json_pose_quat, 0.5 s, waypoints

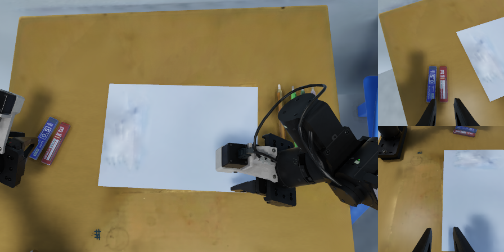R 176 -7 102, 1 75 -66, 100 -2 -2, 29. L 244 353 113, 60 -27 -76, -39 -92 2, 24. Camera -6 15 871, 34 7 -94, 1 -100 -7
{"right": {"position": [0.176, -0.007, 0.102], "rotation": [0.293, -0.654, -0.635, -0.289], "gripper": 0.029}, "left": {"position": [0.244, 0.353, 0.113], "rotation": [0.080, 0.918, -0.185, 0.340], "gripper": 0.024}}

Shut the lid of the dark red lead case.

{"right": {"rotation": [0.294, -0.653, -0.635, -0.290], "gripper": 0.030}, "left": {"position": [0.246, 0.354, 0.114], "rotation": [0.079, 0.916, -0.187, 0.345]}}
